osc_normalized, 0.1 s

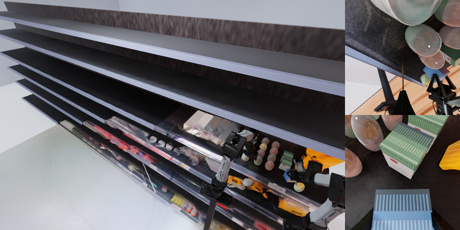R 366 -178 61, 61 32 -72, 46 -89 0, 62. L 324 77 118, 7 -51 -86, 70 -59 40, 0. Camera -677 205 1094, 71 39 -59, 48 -88 0

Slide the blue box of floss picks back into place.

[-0.001, 0.014, 0.015, -0.002, 0.001, -0.063, -0.12, 0.000, 0.000, 0.000, 0.000, 0.000, 0.000, 1.00]
